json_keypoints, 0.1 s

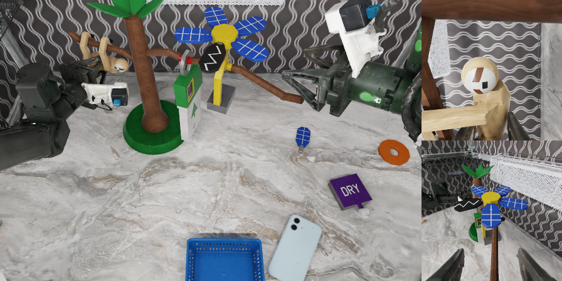R 381 -138 373, 61 75 -24, 78 -63 0, 62. L 567 259 196, 93 -35 -13, -12 5 -99, 36. Camera 0 4 714, 57 0 -82, 0 -100 1
{"right": {"points": [307.2, -228.0, 401.7, 349.0, -111.7, 373.1, 412.8, -163.7, 373.4]}, "left": {"points": [455.0, 300.9, 211.8, 563.0, 260.7, 168.3, 570.0, 258.2, 223.6]}}

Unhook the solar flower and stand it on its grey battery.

{"right": {"points": [307.2, -228.0, 401.7, 349.1, -111.8, 373.2, 412.6, -163.5, 373.4]}, "left": {"points": [450.8, 302.3, 204.4, 561.1, 260.9, 179.2, 563.5, 260.1, 199.6]}}
